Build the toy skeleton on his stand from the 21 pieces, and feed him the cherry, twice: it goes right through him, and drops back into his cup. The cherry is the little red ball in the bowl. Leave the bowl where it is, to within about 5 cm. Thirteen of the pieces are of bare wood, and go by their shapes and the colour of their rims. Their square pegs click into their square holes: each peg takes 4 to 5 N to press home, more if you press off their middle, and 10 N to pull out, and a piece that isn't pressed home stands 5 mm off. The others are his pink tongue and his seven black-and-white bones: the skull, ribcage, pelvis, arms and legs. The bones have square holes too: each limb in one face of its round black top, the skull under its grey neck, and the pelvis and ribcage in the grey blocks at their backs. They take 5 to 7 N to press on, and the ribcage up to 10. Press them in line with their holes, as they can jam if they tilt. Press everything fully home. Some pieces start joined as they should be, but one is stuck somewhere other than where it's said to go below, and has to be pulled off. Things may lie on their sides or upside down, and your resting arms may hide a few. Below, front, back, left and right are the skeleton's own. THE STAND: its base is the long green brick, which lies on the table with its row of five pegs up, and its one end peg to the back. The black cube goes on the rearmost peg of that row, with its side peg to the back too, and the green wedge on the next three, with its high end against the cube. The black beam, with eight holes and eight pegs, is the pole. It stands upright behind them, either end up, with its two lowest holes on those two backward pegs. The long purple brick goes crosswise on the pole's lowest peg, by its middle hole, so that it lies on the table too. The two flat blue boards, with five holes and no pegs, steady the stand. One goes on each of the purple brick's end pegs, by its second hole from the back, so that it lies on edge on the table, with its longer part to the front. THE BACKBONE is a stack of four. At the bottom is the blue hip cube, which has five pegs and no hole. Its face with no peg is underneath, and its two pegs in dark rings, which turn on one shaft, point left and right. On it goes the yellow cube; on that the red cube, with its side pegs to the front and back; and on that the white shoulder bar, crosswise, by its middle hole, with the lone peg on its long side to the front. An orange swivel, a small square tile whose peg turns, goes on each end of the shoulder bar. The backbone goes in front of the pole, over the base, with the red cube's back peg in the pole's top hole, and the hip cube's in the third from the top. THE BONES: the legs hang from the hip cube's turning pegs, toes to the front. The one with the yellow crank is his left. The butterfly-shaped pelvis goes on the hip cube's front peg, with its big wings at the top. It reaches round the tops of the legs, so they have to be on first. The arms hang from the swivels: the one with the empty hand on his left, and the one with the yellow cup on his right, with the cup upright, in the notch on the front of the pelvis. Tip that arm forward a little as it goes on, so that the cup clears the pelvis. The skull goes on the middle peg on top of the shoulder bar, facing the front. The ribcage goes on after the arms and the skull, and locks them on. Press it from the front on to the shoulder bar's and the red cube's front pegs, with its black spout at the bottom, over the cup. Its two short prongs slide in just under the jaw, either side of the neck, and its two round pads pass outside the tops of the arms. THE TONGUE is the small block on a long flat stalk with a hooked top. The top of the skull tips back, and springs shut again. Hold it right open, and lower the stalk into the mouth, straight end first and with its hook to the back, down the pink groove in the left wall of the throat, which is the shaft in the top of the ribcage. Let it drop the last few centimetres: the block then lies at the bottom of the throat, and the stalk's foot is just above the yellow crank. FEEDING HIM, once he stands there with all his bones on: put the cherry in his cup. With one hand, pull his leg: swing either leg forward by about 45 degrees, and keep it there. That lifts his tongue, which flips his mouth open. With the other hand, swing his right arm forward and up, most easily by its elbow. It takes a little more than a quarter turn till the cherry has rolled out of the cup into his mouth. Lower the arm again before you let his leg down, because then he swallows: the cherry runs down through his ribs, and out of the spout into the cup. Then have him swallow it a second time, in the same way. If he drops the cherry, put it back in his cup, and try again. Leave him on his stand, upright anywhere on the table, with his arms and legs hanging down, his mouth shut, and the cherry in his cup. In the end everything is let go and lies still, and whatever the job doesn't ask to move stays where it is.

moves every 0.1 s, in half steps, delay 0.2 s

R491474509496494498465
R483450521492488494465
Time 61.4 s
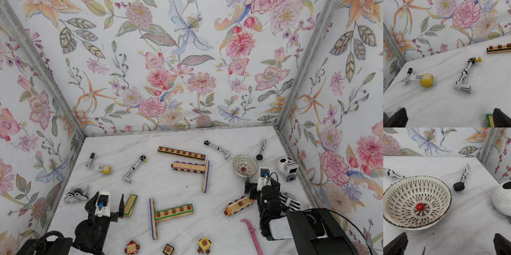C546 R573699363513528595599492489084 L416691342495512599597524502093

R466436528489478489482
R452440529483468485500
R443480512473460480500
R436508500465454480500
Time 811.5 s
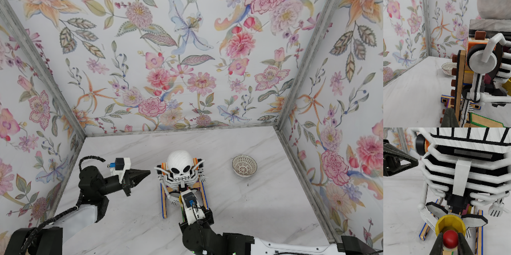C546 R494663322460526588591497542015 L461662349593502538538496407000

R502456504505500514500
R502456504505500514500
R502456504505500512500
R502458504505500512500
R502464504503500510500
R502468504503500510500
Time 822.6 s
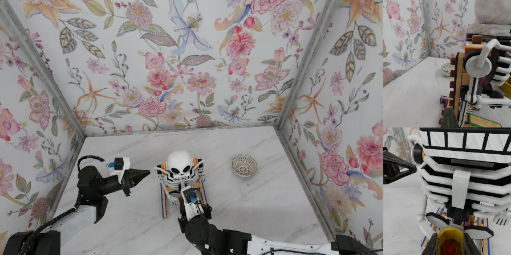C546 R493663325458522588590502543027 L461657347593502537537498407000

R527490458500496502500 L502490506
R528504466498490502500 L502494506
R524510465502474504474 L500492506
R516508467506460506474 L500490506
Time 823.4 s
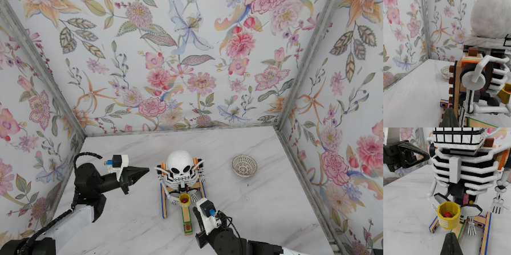C546 R501662315439517577579503561000 L461655347593502537537497407000

R489506487539454478500 L500492504
R489508489542458475500 L500496502
R490508495542462473500
R490510497542464471500
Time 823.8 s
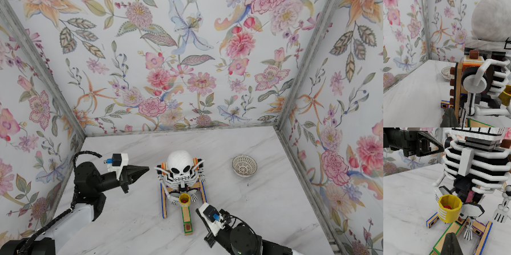C546 R504666316427515567564482574000 L461654348593502537537498407000

R492514501542466469500
R494516504542468467500
R494520508542468465500
R495526512540468462500
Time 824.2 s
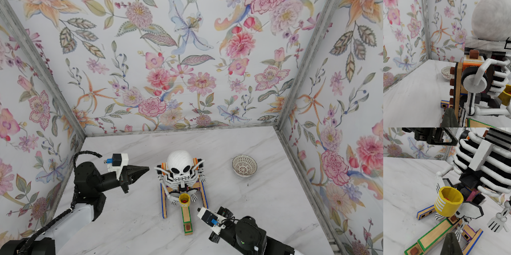C546 R505669319422517561552462576000 L461654348593502537537498407000

R497530516539468460500
R497532516539466460500
R497534518537464460500
R497532520537464460500
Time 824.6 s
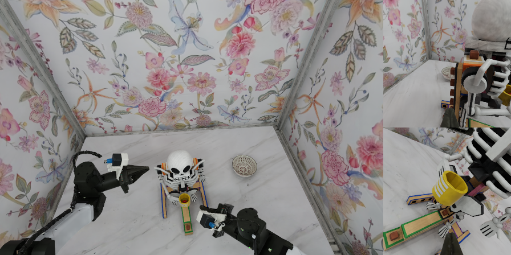C546 R508675324421525555530438573000 L461654348593502538538498407000

R499530524536460464500
R500524530538458466500
R500522538538452470500
R499516542540448474500
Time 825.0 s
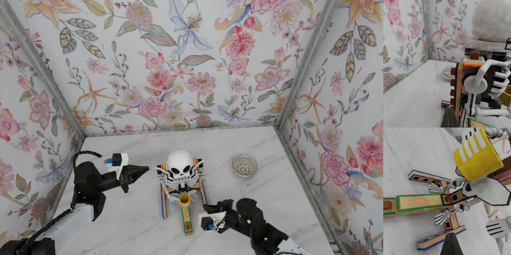C546 R511685330421538548506427568000 L461654348593502538538498407000

R499516546539442484500
R499518548541438493500
R493516550542436505500
R487508547543434515500
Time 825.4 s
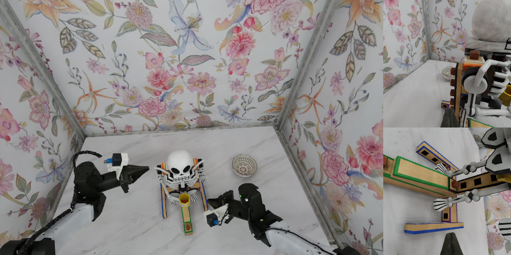C546 R515693340417543536484420558000 L461654348593502538538498407000

R477496545547438525500
R471486544548440531500
R464482538548444533500
R462480532544450531500
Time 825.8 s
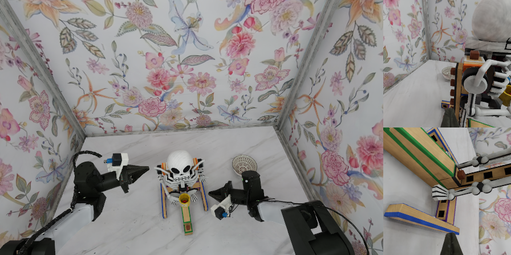C546 R514698350407531521479411540000 L461654348593502538538498407000

R467480518537460524500
R469482508531468520500
R472486504525472518500
R474494504519476515500
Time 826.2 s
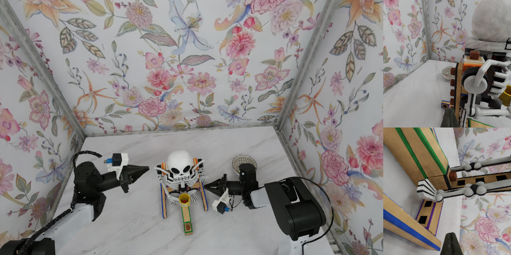C546 R509695355402518510484403520000 L461654348593502538538498407000

R476500502515478513500
R476500499511480511500
R474502496509480509500
R472504496507480508500
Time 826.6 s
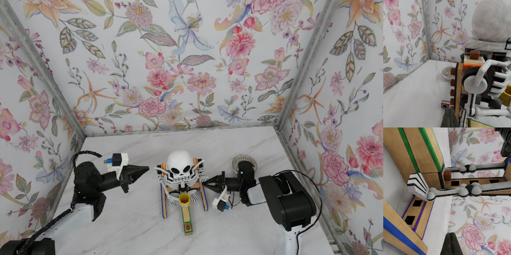C546 R508695357401513505488401510000 L461654348593502538538498407000

R474506496506482506500
R480508493500486504500
R485508489496490502500
R487508489494490502500
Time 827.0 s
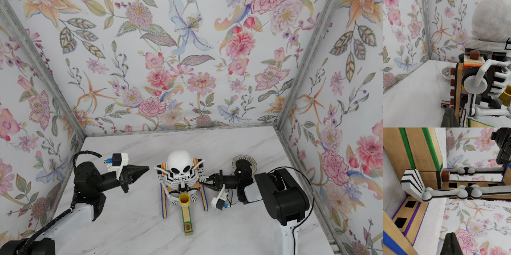C546 R505694358400509501491400502000 L461654348593502538538498407000

R489510489494492502500
R489510491494492502500
R489512491492492501500
R489514489492492500500
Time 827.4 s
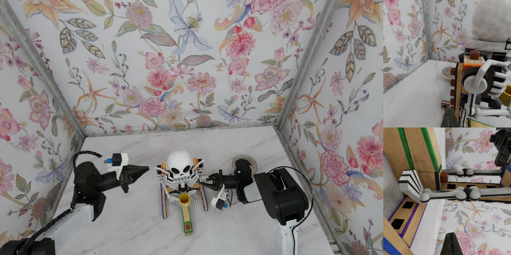C546 R505693358400509500491400501000 L461654348593502538538498407000

R491514491490492499500
R491514491490492499500
R491514491492492500500
R491514491492494500500
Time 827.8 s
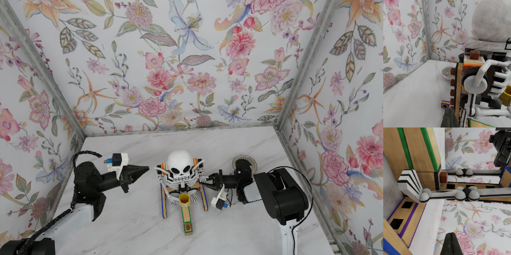C546 R505693358400509500491400501000 L461654348593502538538498407000

R491516489492494500500
R491514489492494500500
R475514488492490500500 L512508503500502500500
R461514486492486500500 L524514505500506500500
R449514487492484500500 L534522508502508500500
R447518487490486499500 L533528514502506500500
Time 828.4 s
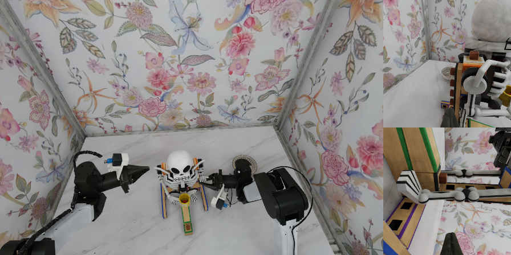C546 R503693358400509498491400500000 L463654348593502536536498407000

R465520490488490497500 L521524513
R470522492486492497500 L515518513502502500500
R472520496488494497500 L513514511
R474520496488494497500 L511514511
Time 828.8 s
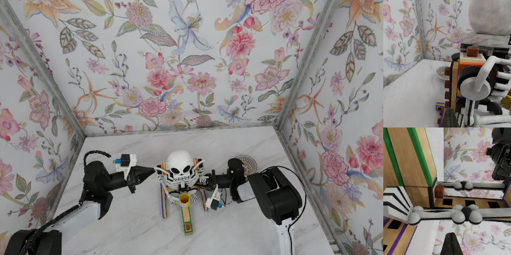C546 R497693356401508492492400499000 L468657348595502533533497406000

R472522494486494497500 L513518511502502500500
R474522496486496497500 L511518511
R474522498486496497500 L513518511
R478522499488496497500 L513518509504502500500
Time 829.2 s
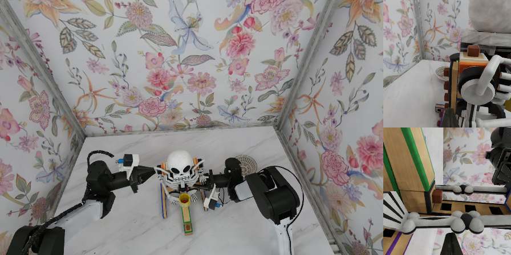C546 R494693356401508490492400499000 L469658349595502531531497405000

R484520499490498497500 L513516511
R488518499490498497500 L513518511502502500500
R490518499490498497500 L509514511
R490518497490498497500 L505510508
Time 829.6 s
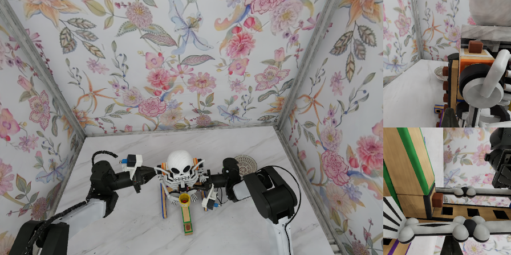C546 R493693356401508489492400500000 L472660349595502530530498405000

R490518497490498497500 L502508506
R490518497490498497500 L500508506
R490518497490498497500 L500510506
R490518497490498497500 L500510506
R492516498490498497500 L500510506
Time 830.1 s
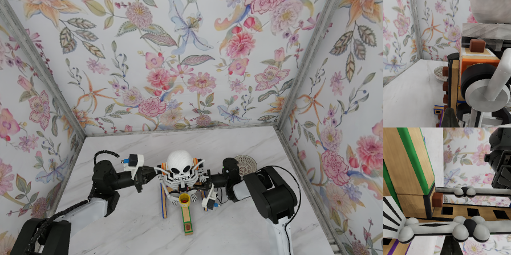C546 R493694356401508489492400500000 L472660350595502530530498405000

R494510500492500498500 L500510506
R498506500 L500510506
R498504500 L500508504
L500504502
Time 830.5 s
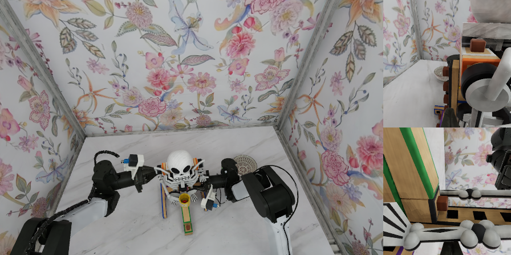C546 R492695356401508488491400503000 L472661350595502530530498405000

hold
hold
hold
hold
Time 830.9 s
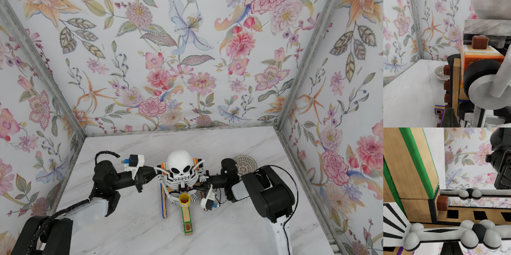C546 R492695356401508488491400503000 L472661350595502530530498405000

hold
hold
hold
hold
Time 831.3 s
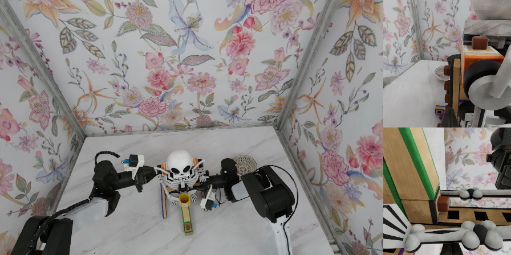C546 R492696356401509488491401504000 L472661350595502530530499405000

R505504484
R510508467
R513508447496500500500
R514500437494500500500
R510482438486502501500 L503508484494500498500
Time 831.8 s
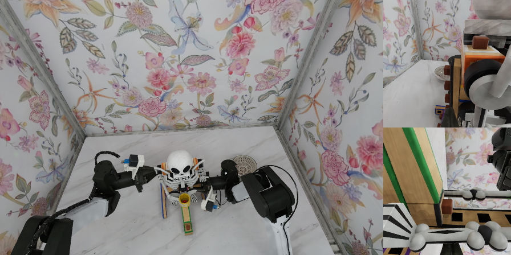C546 R493699352401510488489401508000 L472661350595502530530499405000

R508466436480500503500 L504514470486500495500
R506460434472500502500 L504516464474500492500
R506456440472500502500 L504506466467500490500
R505458452478498503500 L501488476473500490500
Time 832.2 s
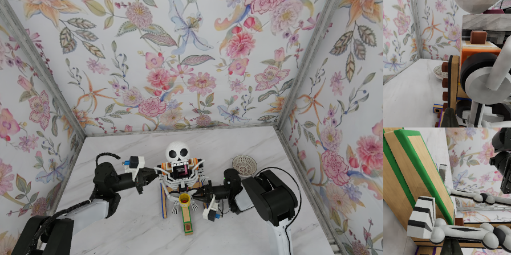C546 R495699342401510490488404524000 L473665347595503530530490405000

R502460462482498503500 L501484480477500491500
R504464468484500503500 L503490478477502491500
R504466466486498503500 L503492476479502491500
R504466468490498503500 L503492476480504493500
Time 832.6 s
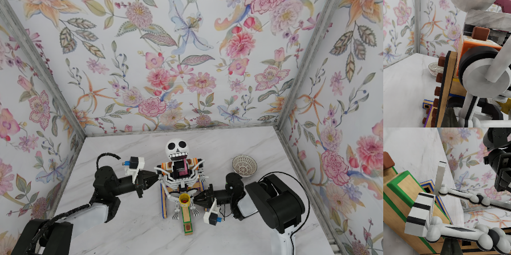C546 R495696338401510490487408537000 L473664346595503531531478408000

R504468472492498503500 L503490476482504493500
R501470476496498504500 L503490478488504495500
R501474482 L506490472480504493500
R501478484504498504500 L506490468473504490500
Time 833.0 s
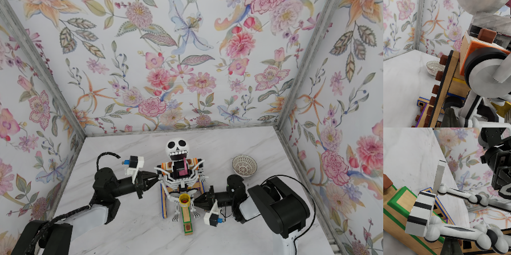C546 R496695336401509490487411543000 L473664346595503532531469410000

R501478486506496504500 L506490468473506490500
R501478486508496504500 L506488474480506493500
R501478486508496504500 L505490478488506495500
R501478486508496504500 L505490478494506498500
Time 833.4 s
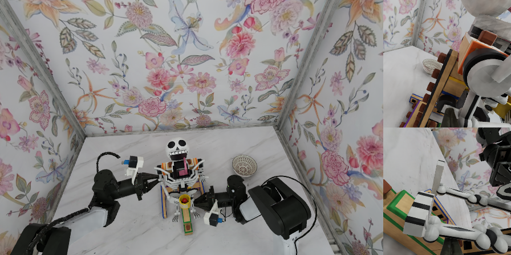C546 R496695336401509490487411545000 L473664344595503532530459414000

R501478486508496504500 L503490478496504498500
R501478486508496504500 L505490478
R501478486508496504500 L505492480
R501482488508496504500 L505492480
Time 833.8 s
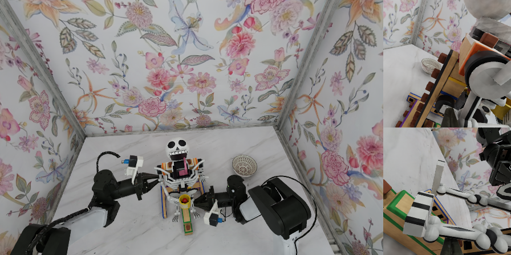C546 R496694335401509490488411544000 L473664344595503532530457415000

R500488492506496504500 L503492482
R500494494 L503492480
R500496494 L503492480
R502498494 L503492480
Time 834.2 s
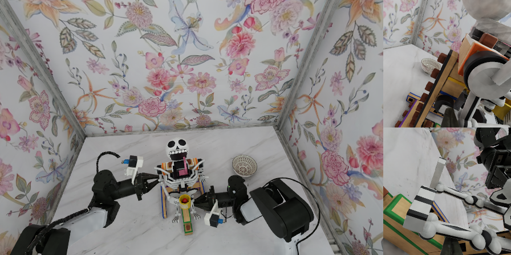C546 R496692335401508490489410542000 L473664344595503532530457415000

R502500492 L503492482
R502500492 L503492482
R502500492 L505494484
R500500494 L505496484
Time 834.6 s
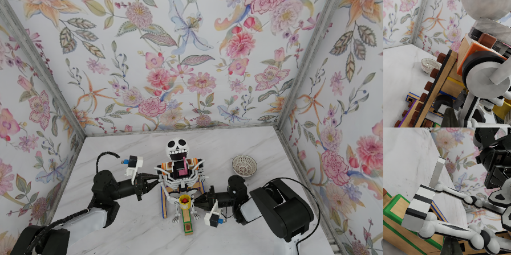C546 R496692335401508490489410542000 L473663343595503532530457415000

R502500494 L505498486
R500500494 L505498486
R500500494 L505496486
R500500494 L503496486
R500500494 L505498486
R500500494 L505498486
R500500494 L505498486
R502502494 L503496486
R502502496 L503498486
